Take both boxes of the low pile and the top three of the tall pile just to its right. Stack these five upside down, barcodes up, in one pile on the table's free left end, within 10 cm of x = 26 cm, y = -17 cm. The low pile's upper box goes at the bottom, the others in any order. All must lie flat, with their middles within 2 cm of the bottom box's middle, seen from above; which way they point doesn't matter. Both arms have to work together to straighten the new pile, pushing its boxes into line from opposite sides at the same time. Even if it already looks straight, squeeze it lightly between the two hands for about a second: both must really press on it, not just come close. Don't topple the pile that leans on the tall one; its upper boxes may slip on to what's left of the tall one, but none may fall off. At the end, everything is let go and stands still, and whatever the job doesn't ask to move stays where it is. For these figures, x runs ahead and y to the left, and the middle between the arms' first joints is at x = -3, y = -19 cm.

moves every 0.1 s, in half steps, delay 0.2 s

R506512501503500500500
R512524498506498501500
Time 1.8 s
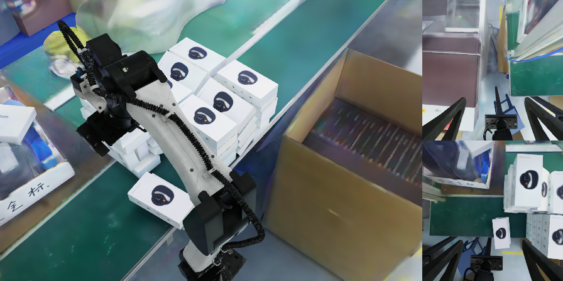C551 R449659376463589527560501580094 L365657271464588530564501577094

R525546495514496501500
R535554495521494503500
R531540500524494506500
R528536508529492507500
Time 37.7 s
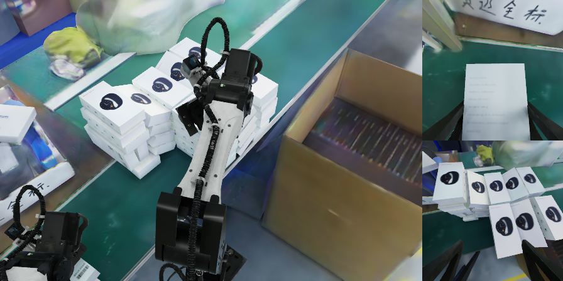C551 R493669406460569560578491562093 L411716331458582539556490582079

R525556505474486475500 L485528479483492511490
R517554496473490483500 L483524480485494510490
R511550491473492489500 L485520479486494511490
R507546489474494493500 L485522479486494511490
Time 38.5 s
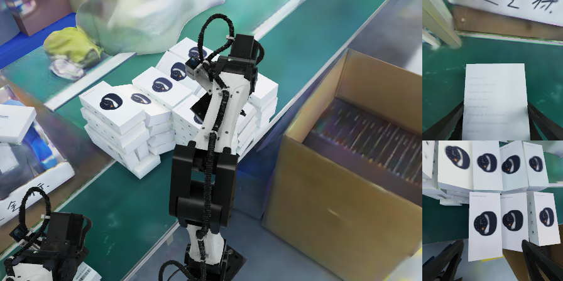C551 R501679416472583549567480571093 L411720331458584535556494583079

R497538481477500504500 L485520479486494511490
R496540480477500504500 L485520479486494511490
R496534480477500504500 L485518479486494511490
R496528477480500504500 L485518482488494510490
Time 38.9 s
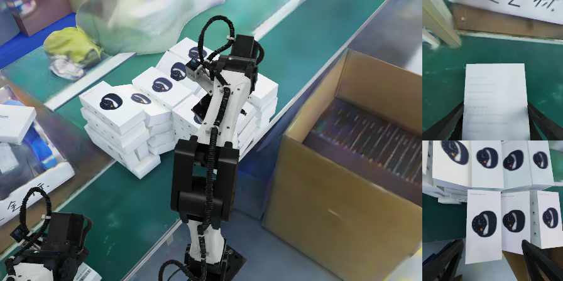C551 R501681417472584547566481573093 L411720331458584534556494583079

R496524477480500504500 L486516480489494509490
R495522475481502503500 L489514481489494506490
R495522475483502504500 L492510484491496502490
R494522474483502504500 L496508485493498501490
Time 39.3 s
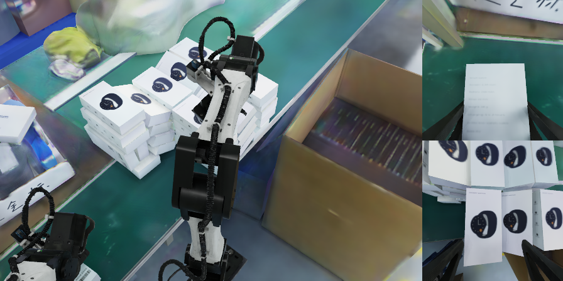C551 R501682417472585545566482573093 L410721330454583532555498583079

R494520477483500504500 L498508488494498499490
R495518481485500504500 L500508490
R497512487490500503500 L501506492
R499502493 L501506492
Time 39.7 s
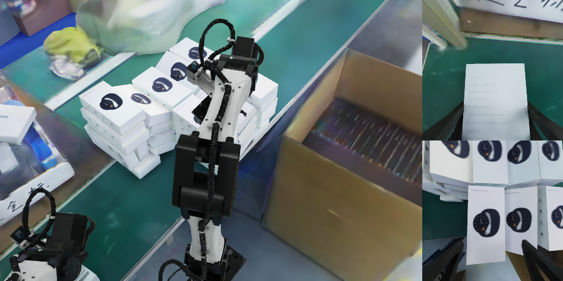C551 R501684415472587541566487574093 L409721330452582531554500584079

R500498497 L501506494
R500496500 L501506494
R500496503 L502506496
R500496503 L502506496
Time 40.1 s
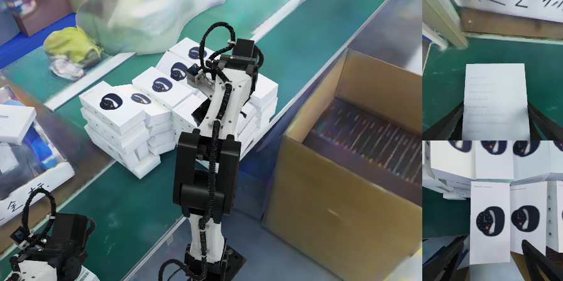C551 R501686414471588538566490574093 L409721329452582530554500584079

R500496503 L502506496
L502506496
L503506495
L503506495
L502506496
L502506496
L502506496
L502506496
L502506496
L502504496
L502504496
R497500497 L502504496497502500516
R495500494 L502504496497500500516
R495512497496500501500 L500502497497502500512
R494524499491500502500 L496486511507500502500
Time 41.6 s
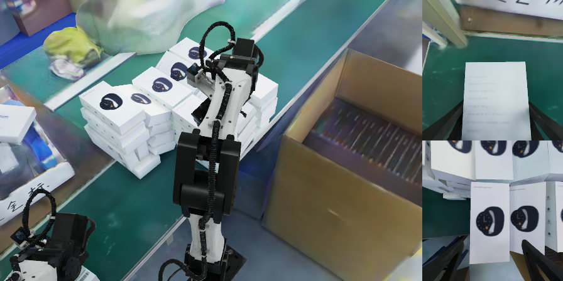C551 R501685414471588538566490574093 L410723328453584528554502584088

R494542502487500503500 L494478515511500504500
R494560505480500504500 L496476514511502504500
R493566504478500505500 L496466514515500503500
R493564504478500505500 L496456514518500503500
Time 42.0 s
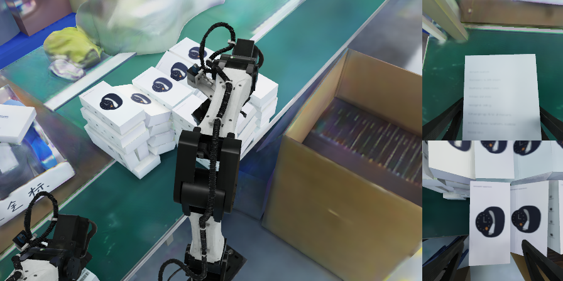C551 R501687414470588536566492574093 L410724327454585525554504584094

R494544499486500502500 L496438514524500504500
R493528498491500502500 L496420517530500501500
R495516497 L495404519536500499500
R496514495 L497400521538502499500
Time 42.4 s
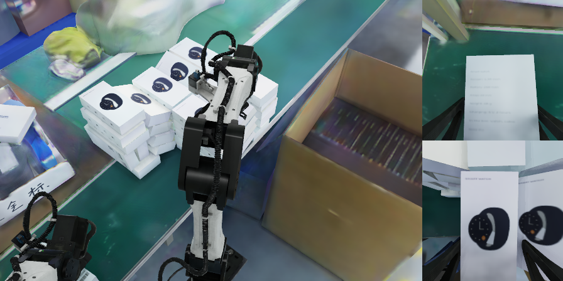C551 R500694415469591529566499575093 L410723327454585527554502584094

R496514495496500501476 L501406520539504494500
R495514497496500501476 L501412520536504491500
R497506497497500500487 L503418526538506487500
R499498496497502500491 L504422530540508482500
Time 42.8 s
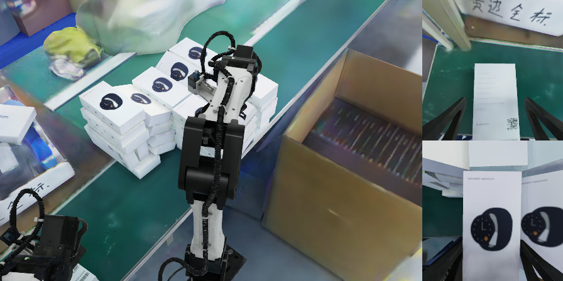C551 R500694415468591528566500575081 L410712327456582537554490584094

R500478487497502500491 L507428533540510480500
R499458480497500500491 L512428539543512477500
R495432465498504501490 L513428544543514477500
R493414454503506503490 L514426545546516477500
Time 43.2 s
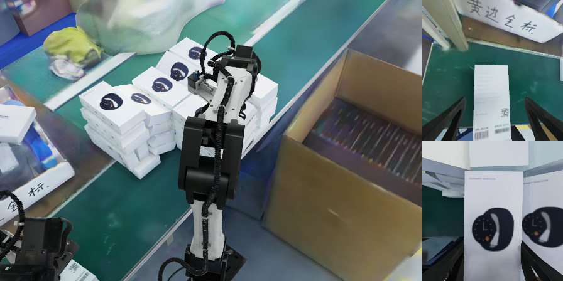C551 R499694415468591527566501575079 L411706327465582545553477582094

R494422458505506503490 L513432544541514484500
R484418446509514511490 L513430544541514484500
R474416441513520518490 L514424545543514483500
R475430451511518517490 L509428542541512487500
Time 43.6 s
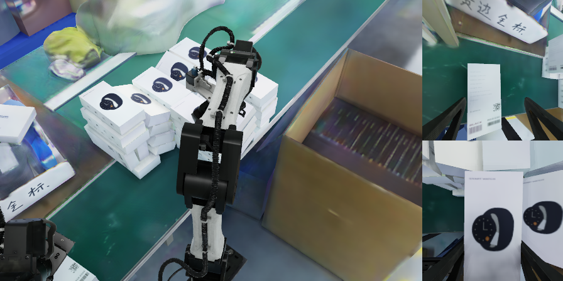C551 R498688410467591526567503574079 L412704328476581553551464578094

R464440444512522527490 L510422544544512487500
R458454444508528535490 L511418545546512483500
R449456438507532543490 L513414547550514479500
R447444445512534549490 L513408547552512478500
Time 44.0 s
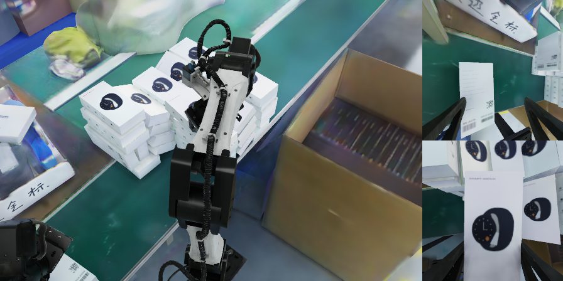C551 R495679402465588533573504568079 L414701330485579559550454574094

R445440452515532553490 L516404547553514477500
R443442456515530555490 L517400548555514475500
R441446460510526556490 L516400547555514475500
R441448463509522558490 L516398544555514475500
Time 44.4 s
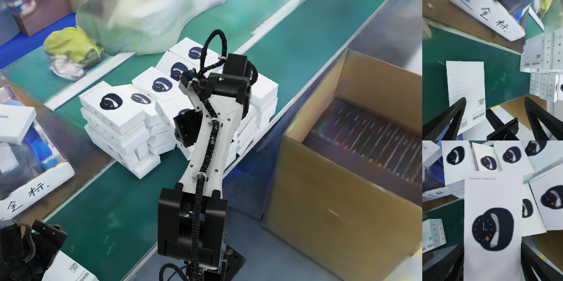C551 R488674391454579540581519555079 L415698332497574567545441567094

R438450466506518560490 L517396543556514477500
R438452466504516561490 L517392543558514476500
R435454466503512563490 L519390542559514477500
R434454464501508561490 L518386540559514477500
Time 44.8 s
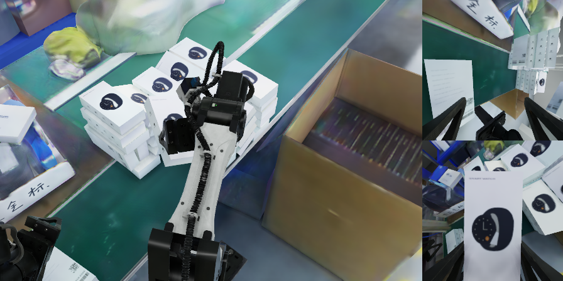C551 R480671384442567546581540544079 L416695335509565575537428558094

R429454465499502561490 L516384538559514477500
R429454465496498561490 L515382537559514477500
R429456465494494559490 L515382534559514480500
R431460467492492559490 L516386531559514480500
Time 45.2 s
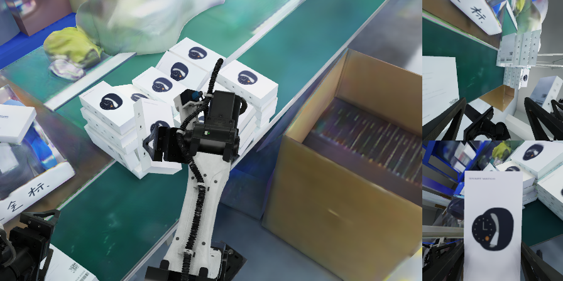C551 R471669377429553546570563535079 L418690338520553582527416548094

R431460467490490557490 L516388531557514478500
R432460468489488556490 L514392530556514480500
R433460470489486553490 L514394530556514480500
R435460471488484551490 L515400527553514479500
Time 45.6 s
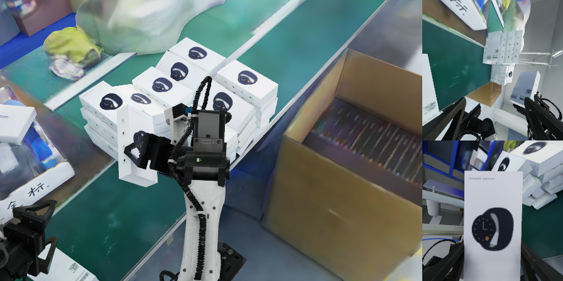C551 R460669370417539539551582526079 L420683341529538588516408535094

R435460471487482550490 L517406533550514482500
R434458474487480547490 L519406536550512485500
R440456477490480545490 L519410536546510490500
R449454482495484541490 L520410533543508495500
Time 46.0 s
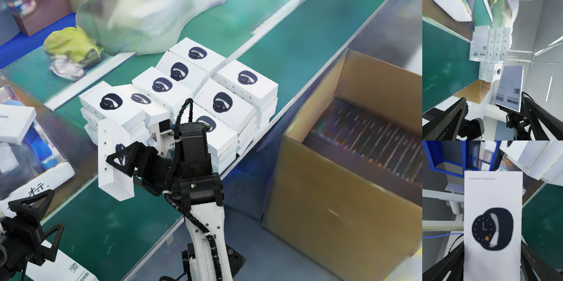C551 R450671363407525527530594514079 L422679345536523590503403524094

R460454489500488534490 L521410529541508500500
R475450498509494526490 L521410522539508504500
R480452501512498524490 L519408523539508506500
R481458503512498521490 L518406524539506506500
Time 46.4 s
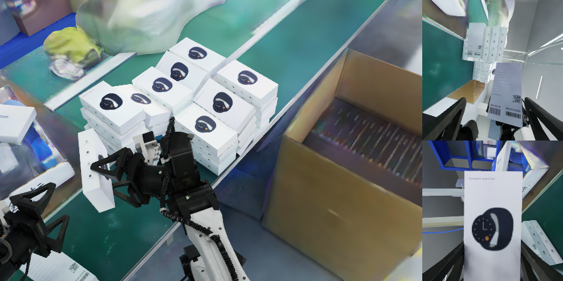C551 R441672358402514513515599502079 L423679349538517591496402520094

R482468500511498519490 L519406526538506508500
R483468501510500518490 L518410524536506509500
R486468502513500518490 L514412523536504509500
R487466503513500518490 L514416523536504509500
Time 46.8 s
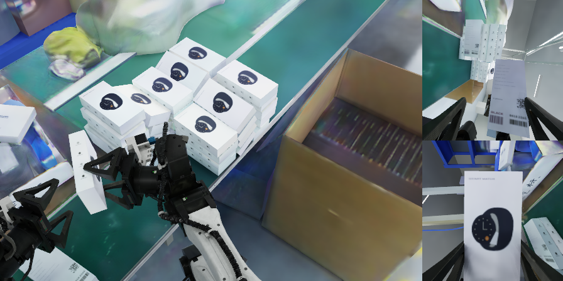C551 R438671357401509508509600497079 L424678351539515591495402518094

R487468506513502518490 L515418524536502509500
R489466506516502516490 L514416523533502509500
R495464507518504516490 L511414519535502510500
R499462508521506513490 L506412516536500509500
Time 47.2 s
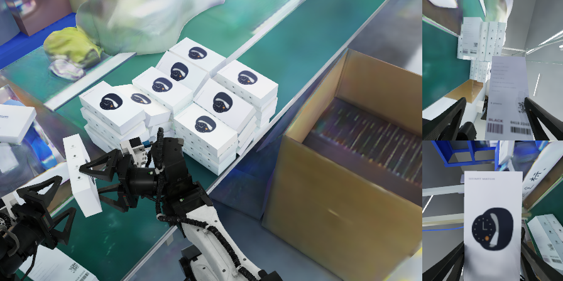C551 R435672355400506504506599492079 L425678353540514590495402518094

R502464509521508513490 L504418515533500509500
R502466509520508512490 L503422513533500509500
R502468509520508512490 L503422513533500509500
R501474507518506509490 L503428510530500509500
